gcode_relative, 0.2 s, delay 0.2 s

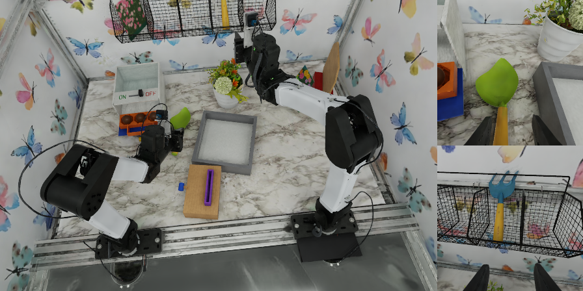R 530 -113 340, 99 11 -1, 11 -99 4, 49. L 360 147 90, 84 -32 -44, -28 -95 15, 44. Camera -170 22 860, 51 -3 -86, -9 -100 -3

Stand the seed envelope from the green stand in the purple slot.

T1 G91 G1 X-17.3 Y-27.3 Z-12.1 A-1.1 B8.4 C3.0 S49.6
T2 G91 G1 X0.0 Y0.0 Z0.0 A0.0 B0.0 C0.0 S45.2
